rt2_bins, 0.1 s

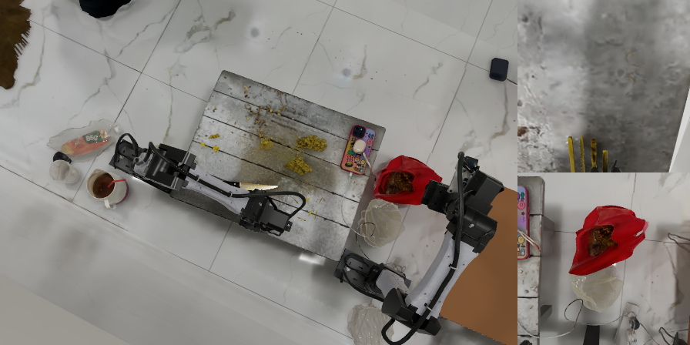R 263 -400 291, 42 5 -91, 13 -99 0, 77. L 21 18 24, 1 -2 -100, -100 -9 -1, 5. Camera -85 -43 1428, 16 8 -98, 44 -90 0

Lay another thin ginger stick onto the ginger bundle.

0 120 147 119 124 132 140 94 128 126 136 123 128 128 206
